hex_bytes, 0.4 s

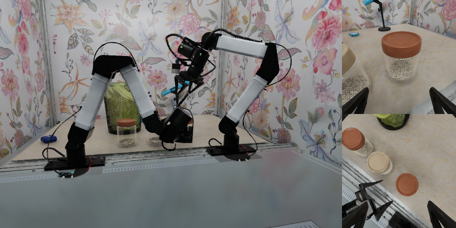R 59 87 972, -39 86 33, 64 0 77, 95. L 34 263 918, 24 23 94, 97 2 -25, 94. Camera 331, 0 19 98, 100 0 0

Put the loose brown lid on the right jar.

done
